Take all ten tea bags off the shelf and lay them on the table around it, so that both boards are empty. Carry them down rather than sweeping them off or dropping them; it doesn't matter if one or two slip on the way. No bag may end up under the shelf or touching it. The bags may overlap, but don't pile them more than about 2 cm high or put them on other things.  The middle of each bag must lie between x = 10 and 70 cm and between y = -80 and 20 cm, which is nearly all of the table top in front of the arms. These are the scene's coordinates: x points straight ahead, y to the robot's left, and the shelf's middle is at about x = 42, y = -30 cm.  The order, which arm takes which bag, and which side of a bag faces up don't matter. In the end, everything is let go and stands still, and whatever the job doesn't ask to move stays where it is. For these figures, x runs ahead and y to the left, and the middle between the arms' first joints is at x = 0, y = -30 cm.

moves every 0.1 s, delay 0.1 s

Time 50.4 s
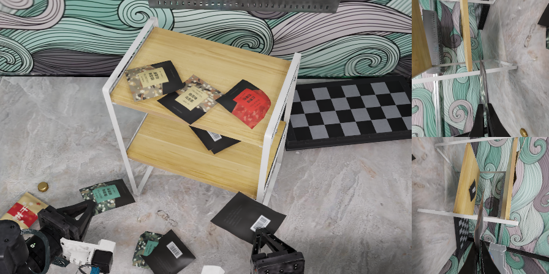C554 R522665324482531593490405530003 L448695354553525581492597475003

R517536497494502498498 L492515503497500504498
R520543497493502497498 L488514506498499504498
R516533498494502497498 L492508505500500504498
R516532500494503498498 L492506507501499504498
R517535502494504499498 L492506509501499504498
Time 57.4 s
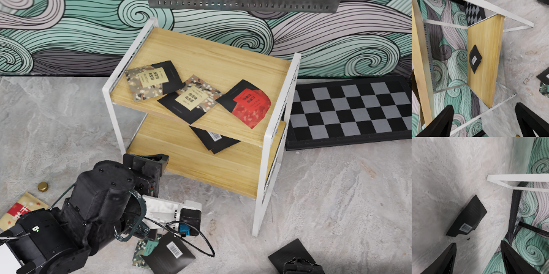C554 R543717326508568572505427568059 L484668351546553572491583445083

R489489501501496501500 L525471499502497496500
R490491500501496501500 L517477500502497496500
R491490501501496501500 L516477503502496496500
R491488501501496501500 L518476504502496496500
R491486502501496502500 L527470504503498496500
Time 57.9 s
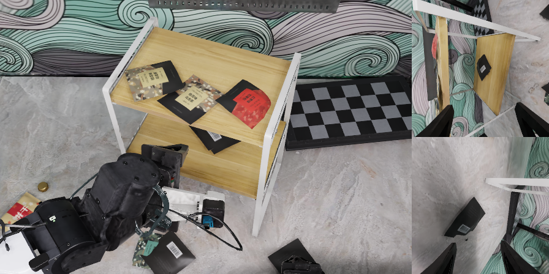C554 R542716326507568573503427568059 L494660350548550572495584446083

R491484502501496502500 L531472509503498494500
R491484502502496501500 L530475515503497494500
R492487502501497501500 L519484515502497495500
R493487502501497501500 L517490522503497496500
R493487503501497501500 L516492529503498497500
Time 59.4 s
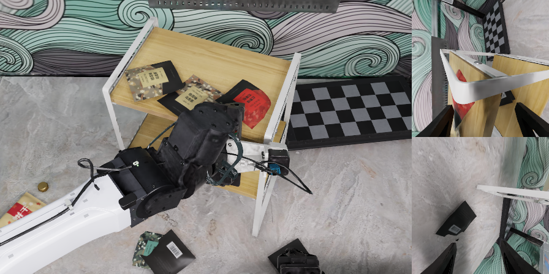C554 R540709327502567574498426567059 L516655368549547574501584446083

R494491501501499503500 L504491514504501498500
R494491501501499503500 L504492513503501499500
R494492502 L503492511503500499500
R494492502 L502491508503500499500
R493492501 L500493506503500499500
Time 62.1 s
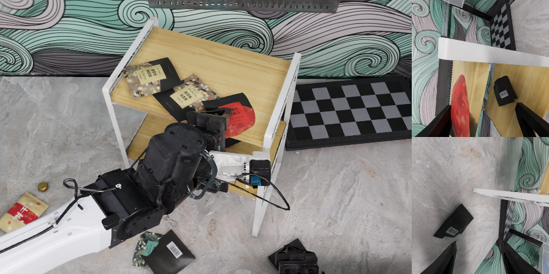C554 R538707328500566575499425566059 L512656367553536577507589454084

L482507485493499506500
L492499490501501506500
L496490492509502506500
L499482492517503506500
L500475492522504505500
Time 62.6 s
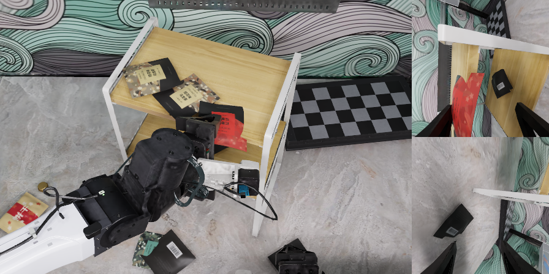C554 R538707328500566575499425566059 L507656363552537577501590456084

L502471492525503504500
L502468494527502504500
L500474496520501502500
L497482496513500501500
L495488496507499500500
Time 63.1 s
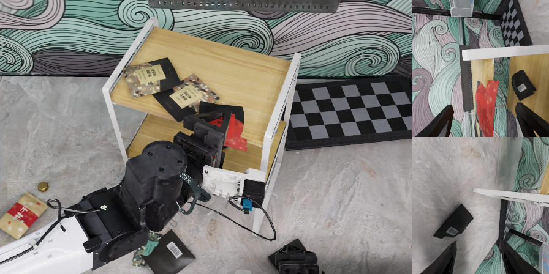C554 R538707328500566575499425566059 L509648361555521581494598479084

L494494495504499500500
L494498495
L495499495
L496499495
L498499497
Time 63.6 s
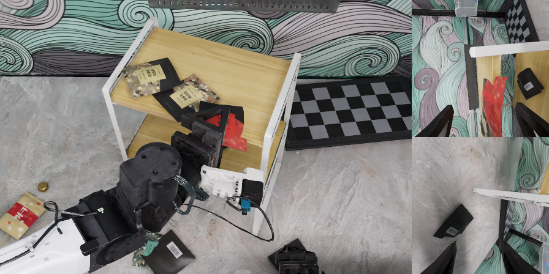C554 R538707328500566575499425566059 L508645361555516582494599485084

hold
L500502500
hold
hold
hold
R501500500500500500507 L497501501499500500460
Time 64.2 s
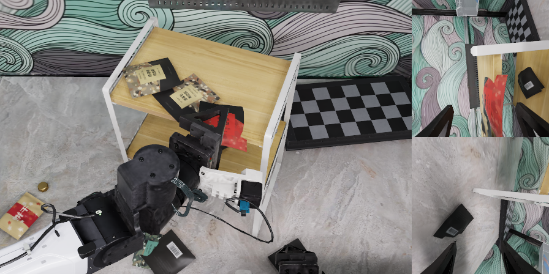C554 R538707328500566575499425566059 L508645361554515583494599485084

R501500500500500499507 L494501502499500500460
L491501503499500500460
L490501504500500500460
L491501504500500500466
L495501503499501500488
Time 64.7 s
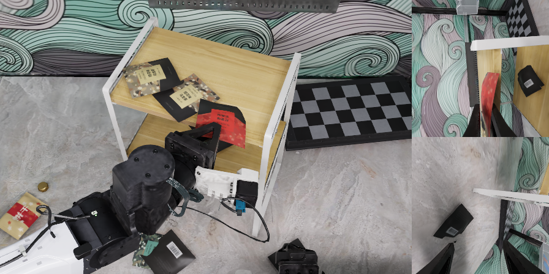C554 R538707328500566575499425566066 L506645361554515583495599485008

hold
hold
L495496492500499499500
L490491483501497498498
L482489473501495496498
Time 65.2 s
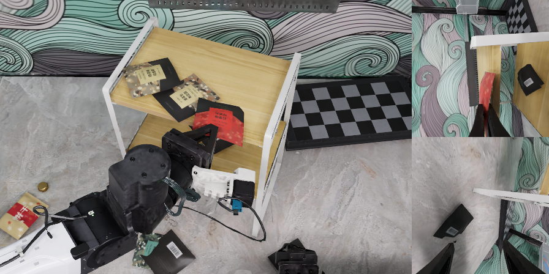C554 R538707328500566575499425566066 L505645360554515583495599486003

L478488467501493495498
L476492470500492496498
L472499473499489497498
L468506475498488498498
L465510474498487498498
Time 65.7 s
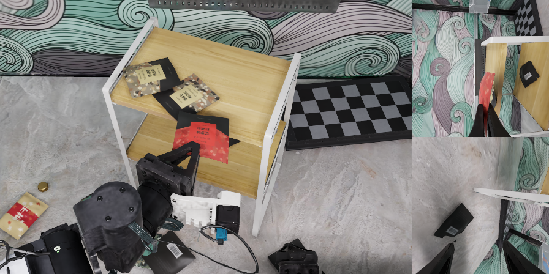C554 R538707328500566575499425566066 L497638346551507586503599490003

L473509484498489499498
L472515488497488500498
L470524490497486501498
L469532487496486502498
L468536491496486502498
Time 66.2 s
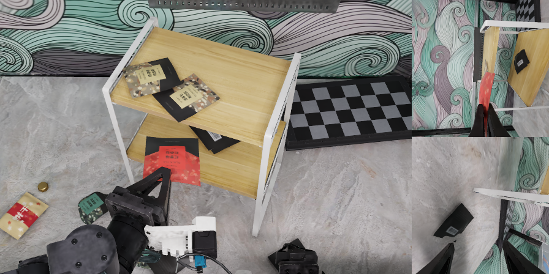C554 R538707328500566575499425566066 L487642338541507591507599490003

L469537497496485501498
L470542500495484502498
L479532500496488502498
R499499500 L481531501496489501498
R499498500 L480534503495489501498
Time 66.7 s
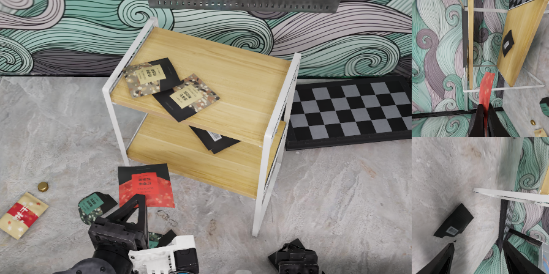C554 R538707328500566575499425566066 L477655336529511595507599487003

R499498501 L478542503495488502498
L483533503496491502498
R499497501501500501500 L482534503495490502498
R498495501 L481534504495490501498
R497493502 L477542505494488502498
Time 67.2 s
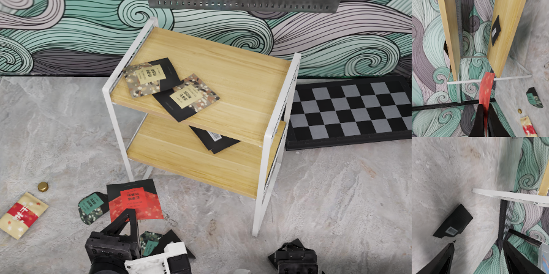C554 R538706328500566575499425566066 L471668337519517597507598482003

R498494502 L481535505495490503498
R497493502 L481534504495490503498
R497492502501501500500 L481536504495489502498
R496490503502501500500 L477544504494488503498
R497492502 L481535503495490503498
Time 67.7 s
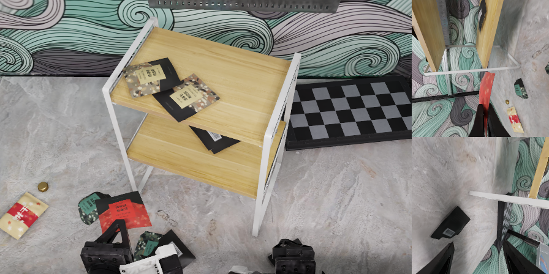C554 R536703329499566575499425566066 L465682338509523597509597476003

R496489503 L480533502495490502498
R494486505503501501500 L479534502495489501498
R492482507503502502500 L475542502493487502498
R495486505503502501500 L479533501494490503498
R492484506504501501500 L479534500494490502498
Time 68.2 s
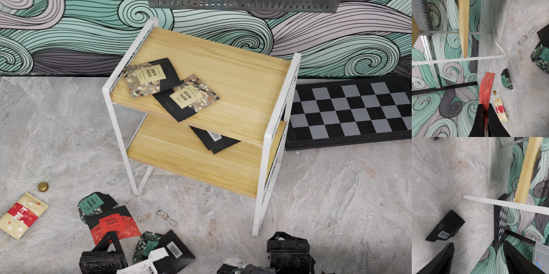C554 R532698330498564577501423564066 L458696339497531595510595469003

R489480507504501501500 L479536499493490501498
R486475510505502501500 L476543498491488501498
R489480508504502501500 L482534498493491501498
R488479508505501501500 L484535497492491500498
R486477509505501501500 L486537497491490499498
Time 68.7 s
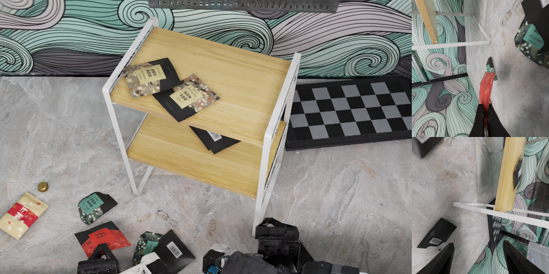C554 R527690333497561579504421561066 L452710339486539591512592462003

R480470511506501502500 L485545497489488499498
R485476509505501502500 L487535497491491499498
R484476508506501501500 L491519498495494498498
R482475509506501501500 L496506499499496497498
R475468511507501502500 L496503499
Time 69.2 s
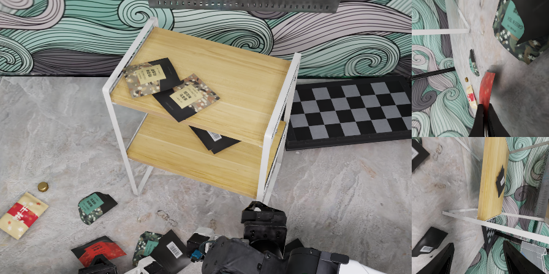C554 R520682337496557582507418557066 L448721338478548585516588454003

R481475508506501502500 L495503499
R482475507506500502500 L495503499499498503498
R480475508506500502500 L495503499499499503498
R474469510507500503500 L495502499499499503498
R479476508506500503500 L497500499
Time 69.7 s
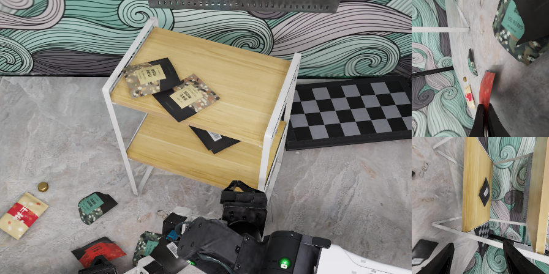C554 R511671341495551586510415552066 L448722338477549584519587455003

R480476509506501503500 L497500499
R478474512507501503500
R472468516508501505500
R479476512506501504500
R480477517506501504500
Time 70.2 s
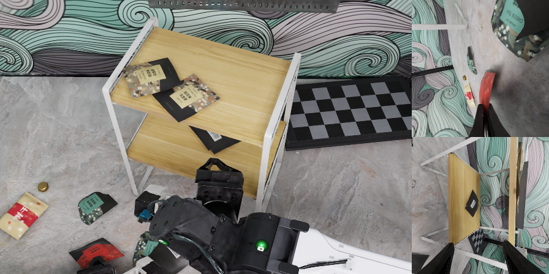C554 R502661345493545589513412546066 L447722338476549584518587454003

R479475521506501505500 L501499501
R475472527507501506500 L501499501
R478478535506502506500 L501499501
R481485538505501506500 L501498501
R485492533504501505500 L501498501
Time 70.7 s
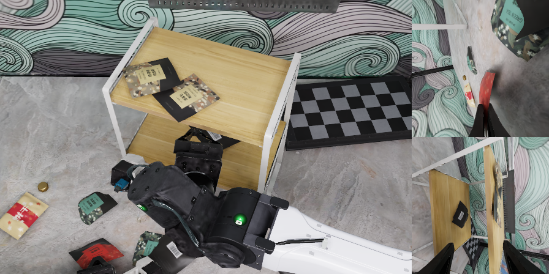C554 R493652355493539592517410540066 L447723338476549584518587454003

R487497529502499504500 L501498501
R486498524502497504500 L501498501
R487498522501497505500
R488499519501497505500
R488498517501497505500
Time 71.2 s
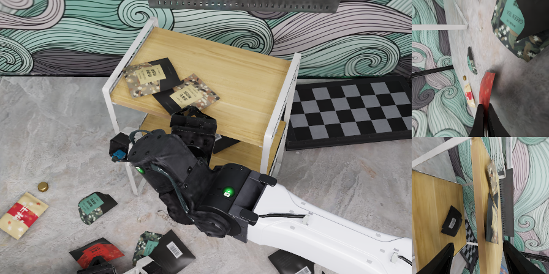C554 R492652366495538593518409538066 L447722338476549584518587454003

R489498514501497505500
R489498512501497504500
R489498511501497504500
R490498511501497504500
R490499512501497505500
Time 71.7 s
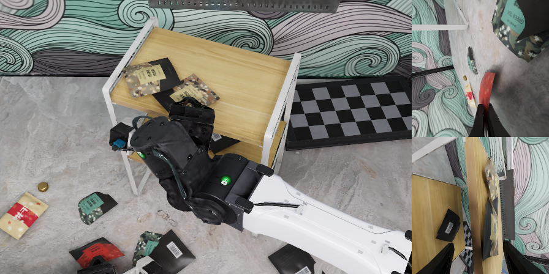C554 R491652371495538592518409538066 L447722338476549584517587454003

R491499509501498505500
R490498506502498505500
R490497504502498504500
R491497503501498504500
R491498503501498504500
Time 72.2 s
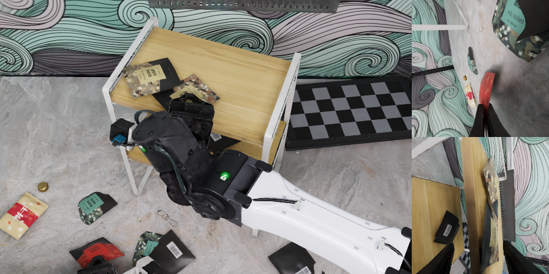C554 R491652373494538593518409538066 L447722338476549584517587454003

R491498502501498504500
R493499502501498504500
R495499501501498503500
R497500501
hold
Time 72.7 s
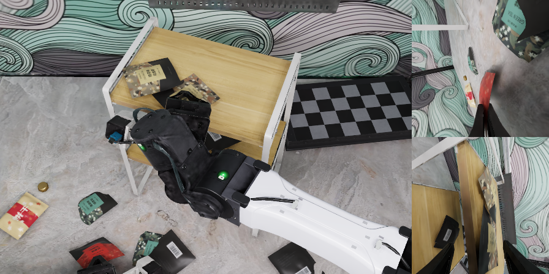C554 R489651373491536593521410537066 L447722338476549584518587454003

R501503500
R502504499
R502504499
R502502500
R502500500
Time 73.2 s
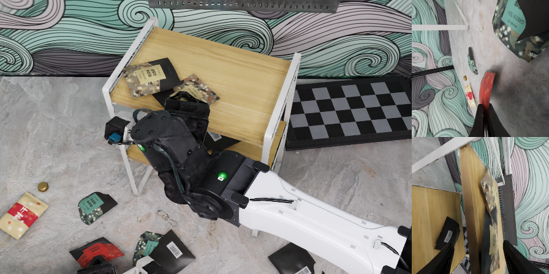C554 R488652373491536593521410537066 L447722338476549584518587454003

R502499500
R502499499
R502499499
R501498499
R501498499
R501497499
R501497499
R501512499 L500504500495500498540
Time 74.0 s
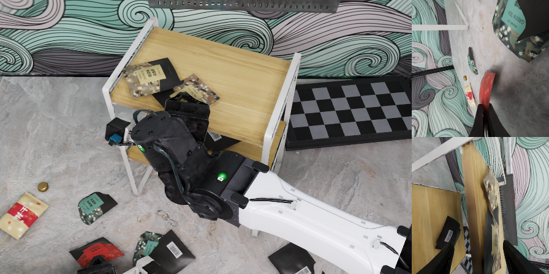C554 R488653374491537593520410538066 L447722338476549584518587454003

R501527498 L500508501489500497540
R501526498 L501509500489501497540
R500520499 L505509494484503496519
R500526498497500497500 L506508487480504495511
R498526492496501495500 L509507477482503495500
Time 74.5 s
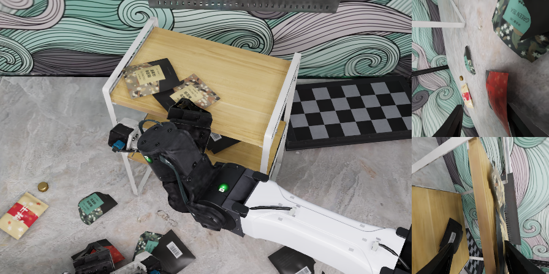C554 R489656374489533594525409534066 L447722339477556579522582448059

R496526485495500494500 L510508467485503497500
R497526481495501493500 L497507475486504499500
R495526476495501493500 L483503489486503499500
R495518479494500493500 L469496505489502498500
R497509484494499493500 L466496510490507500500
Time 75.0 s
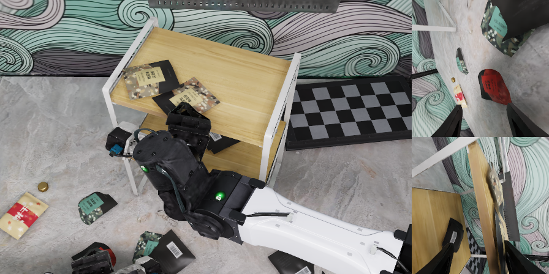C554 R488656372491530595527409532066 L449720334483567572525574438060

R498507489493498493500 L476504505490511504500
R498502491498499490500 L481504506492515505500
R498496492503500489500 L483502508494517504500
R497493494505501489500 L482502509496515503500
R499488496507502488500 L486496510499517502500
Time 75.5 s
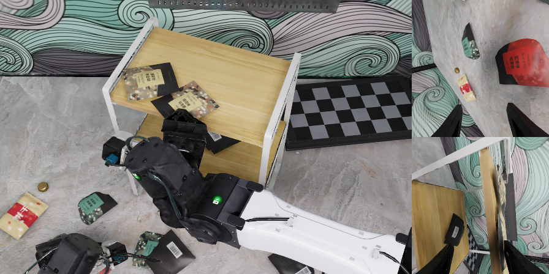C554 R488656368492533594521408534066 L433716339482570569527571435060

R500485498509504489500 L493495510500520502500
R500483499509504490500 L494497508500519501500
R499484499509504492500 L500498507501518501500
R498482499510505490500 L502491509502520501500
R498478498512506487500 L499483510504522501500
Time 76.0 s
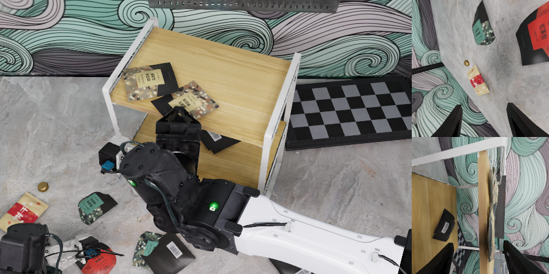C554 R488652366498526597507404526066 L421711343484568572518574435060

R498483499510505490500 L502485510505519500500
R497490499506504493500 L512486510505517499500
R498498501503503496500 L521491509504516498500
R497502500502502497500 L518492508504512498500
R496502500 L515492507504509497500
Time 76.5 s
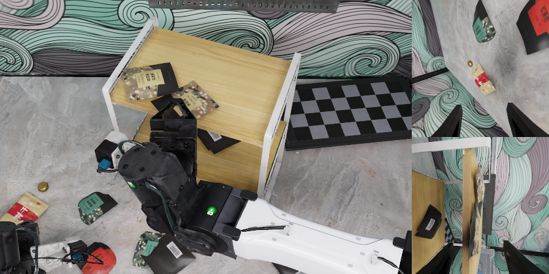C554 R489646366502518598500402518066 L418709343490567573510574434060

R496504500 L513492507504507497500
R496505500 L510493506504505497500
R497505500 L507494505503503498500
R499502500 L503497503
L501498501
